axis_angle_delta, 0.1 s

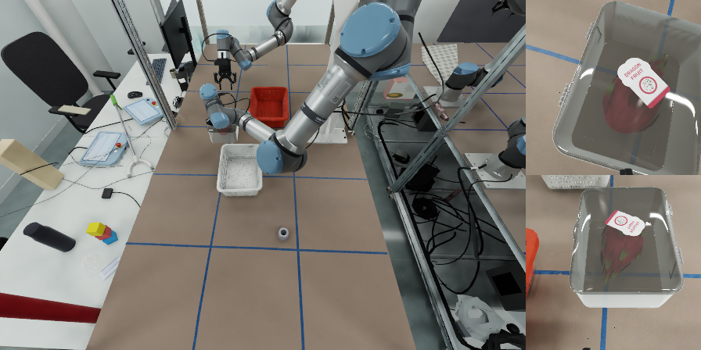R 633 -169 178, 1 49 -87, 100 -2 0, 70. L 632 153 152, 5 -33 -94, -95 -29 5, 1. Camera 337 1120 1022, 3 -58 -81, -100 -3 -2

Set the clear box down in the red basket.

right position: 0.0 0.0 0.0; gripper: 7.0
left position: 0.3 1.7 0.0; rotation: -0.35 -0.23 -0.91 5.5; gripper: 0.0
